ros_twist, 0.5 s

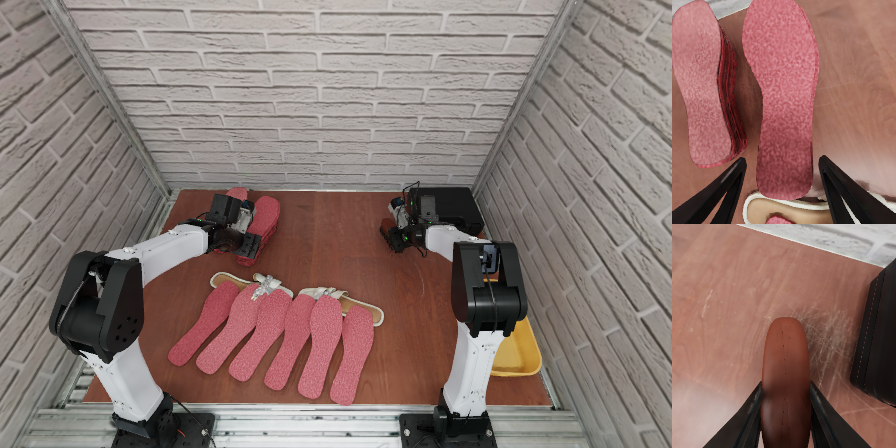R 511 -253 51, 57 23 -79, 37 -93 0, 43. L 457 208 82, 51 -5 -86, -28 -95 -12, 74. Camera -52 -57 802, 63 -1 -78, 0 -100 1

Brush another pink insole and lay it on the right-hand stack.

right_twist: {linear: {x: 0.000, y: 0.000, z: 0.000}, angular: {x: 0.00, y: 0.00, z: 0.00}}
right_gripper: {position: 0.028}
left_twist: {linear: {x: -0.104, y: 0.048, z: 0.033}, angular: {x: -0.04, y: 0.02, z: -0.11}}
left_gripper: {position: 0.074}
